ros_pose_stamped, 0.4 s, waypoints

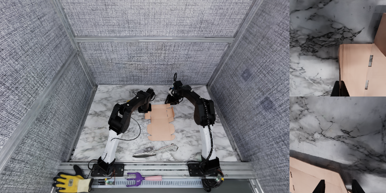R 494 -128 36, 15 43 -89, 6 -90 -42, 37. L 406 71 35, 13 0 -99, 3 -100 1, 2. Camera -124 72 881, 64 0 -77, 0 -100 0
right_pose: {position: {x: 0.4941, y: -0.1282, z: 0.0364}, orientation: {x: -0.972, y: -0.011, z: -0.081, w: 0.218}}
right_gripper: {position: 0.0367}
left_pose: {position: {x: 0.4061, y: 0.0713, z: 0.0349}, orientation: {x: 0.998, y: 0.018, z: 0.067, w: 0.002}}
left_gripper: {position: 0.0019}

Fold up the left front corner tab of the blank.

right_pose: {position: {x: 0.4864, y: -0.1237, z: 0.0369}, orientation: {x: -0.996, y: -0.011, z: -0.072, w: 0.052}}
right_gripper: {position: 0.0169}
left_pose: {position: {x: 0.4054, y: 0.0740, z: 0.0339}, orientation: {x: 0.998, y: 0.017, z: 0.058, w: -0.006}}
left_gripper: {position: 0.0000}
